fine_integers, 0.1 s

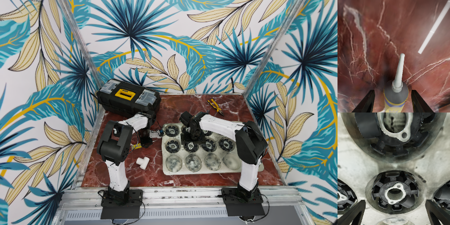R 275 -72 52, -1 0 -100, 2 -100 0, 92. L 298 212 17, -4 9 -100, -95 -31 1, 52. Camera -123 87 862, 62 -2 -79, -2 -100 2
27461,-7240,5193,31383,298,-121,9200,29767,21197,1743,-25046,18133,1308,5206

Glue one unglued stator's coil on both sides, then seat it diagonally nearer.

27478,-7227,5209,31398,303,-122,9200,29877,21503,4698,-25642,18788,-611,5216
